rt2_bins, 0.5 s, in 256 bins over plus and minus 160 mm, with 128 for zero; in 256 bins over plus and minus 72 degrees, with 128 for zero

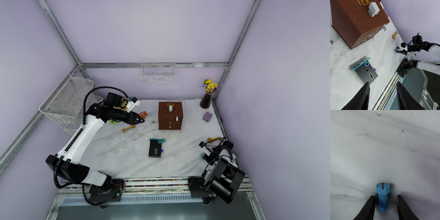R 173 -347 18, 34 29 -90, 68 -73 2, 34. L 289 80 318, 14 -77 -62, -55 -58 59, 41. Camera -109 -49 904, 63 -2 -78, -3 -100 0

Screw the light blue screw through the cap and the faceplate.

0 128 128 128 128 128 128 230 128 128 129 128 128 128 145
